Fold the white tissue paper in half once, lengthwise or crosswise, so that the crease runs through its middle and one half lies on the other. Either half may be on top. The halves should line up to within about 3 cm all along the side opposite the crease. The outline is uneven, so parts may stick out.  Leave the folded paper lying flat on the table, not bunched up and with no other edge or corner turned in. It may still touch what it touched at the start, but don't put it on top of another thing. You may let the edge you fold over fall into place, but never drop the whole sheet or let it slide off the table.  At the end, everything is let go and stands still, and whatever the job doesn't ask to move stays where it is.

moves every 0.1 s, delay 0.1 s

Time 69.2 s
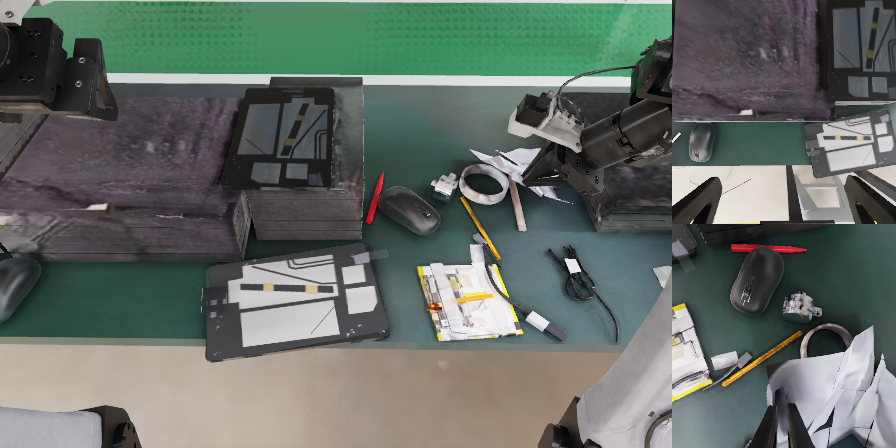C549 R576614369451582531535486593009 L439564341503587549600498497092

R500502500
R500502500
R500502499
R500502500
R500502500
R500502500
hold
R500502500
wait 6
R500502500500499500509
hold
hold
hold
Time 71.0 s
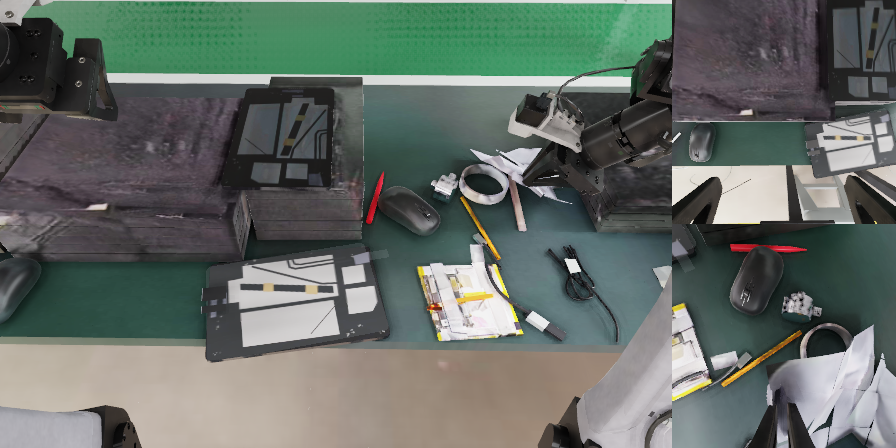C549 R576614369451582531535486593009 L439564341503587549600498497092

hold
hold
hold
hold
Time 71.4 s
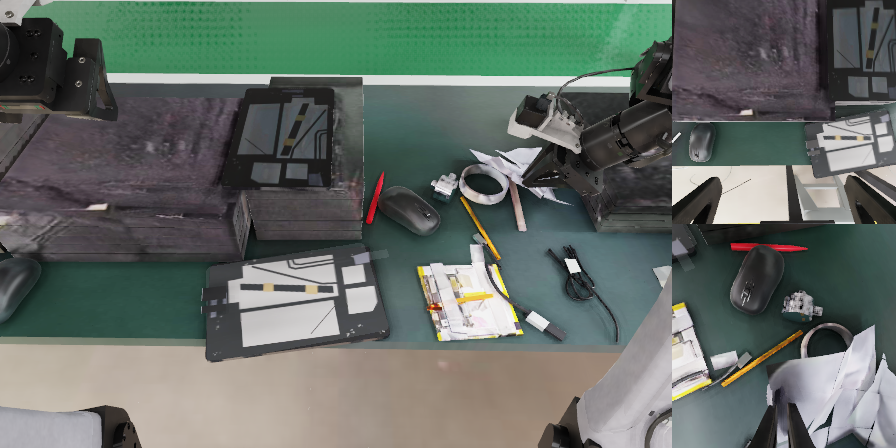C549 R576614369451582531535486593009 L439564341503587549600498497092

hold
R499503494500494498490
R499507488499488496491
R500512482499483493491
